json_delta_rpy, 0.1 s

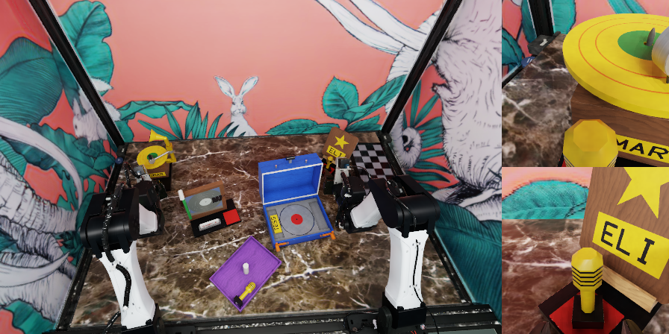R 500 -272 54, 98 0 -21, 0 -100 0, 41. L 503 405 47, 90 32 -29, 34 -94 1, 11. Camera -86 54 827, 63 -3 -78, -6 -100 -1

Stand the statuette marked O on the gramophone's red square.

{"right": {"grip": 0.44}, "left": {"position": {"x": 0.0, "y": -0.6, "z": 0.0}, "grip": 0.00}}
